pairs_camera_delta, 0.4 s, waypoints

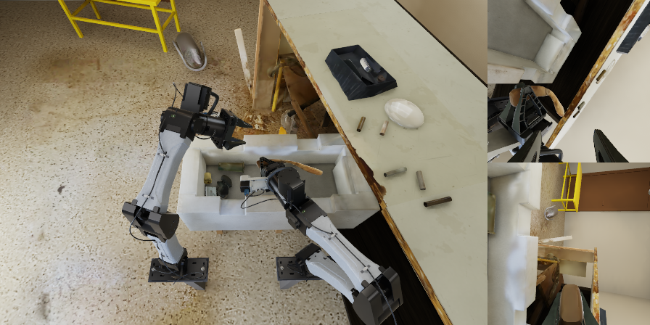R 64 -3 856, -40 -63 67, -7 -70 -71, 14. L 5 -87 773, 83 12 55, 36 -85 -37, 52. Camera 1181, 0 -52 -86

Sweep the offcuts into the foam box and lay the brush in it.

R: position x=+124 y=-30 z=-69 rotation rx=-1.4 ry=-4.3 rz=+35.7 grip=-14 | L: position x=-28 y=-19 z=-68 rotation rx=+24.1 ry=+13.4 rz=+4.4 grip=+1
